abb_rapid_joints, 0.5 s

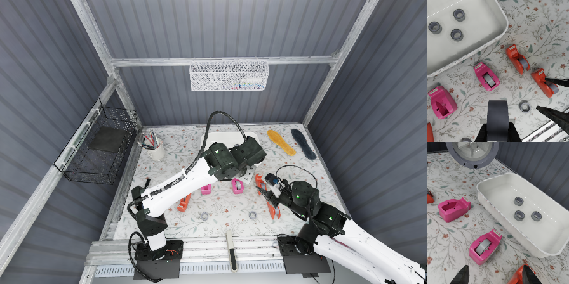R joints 45 30 29 -22 5 -13, 194 -132 223, 71 59 -39, 69 -68 22, 47. L joints -66 101 119 -77 -17 -30, 214 -44 309, 45 -32 -84, -54 -84 4, 18. Camera -121 66 886, 63 0 -77, -2 -100 -1
T_ROB_R: MoveAbsJ [44.8,30.0,29.1,-21.8,5.2,-12.8], vmax, fine, tool0;
T_ROB_R: g_MoveTo 47.3;
T_ROB_L: MoveAbsJ [-65.5,100.7,119.4,-77.2,-16.6,-29.7], vmax, fine, tool0;
T_ROB_L: g_MoveTo 18.2;

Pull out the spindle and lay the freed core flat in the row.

T_ROB_R: MoveAbsJ [31.2,20.4,20.8,-3.5,-18.7,-25.6], vmax, fine, tool0;
T_ROB_R: g_MoveTo 47.8;
T_ROB_L: MoveAbsJ [-67.8,103.6,127.2,-80.5,-19.7,-27.6], vmax, fine, tool0;
T_ROB_L: g_MoveTo 0.0;
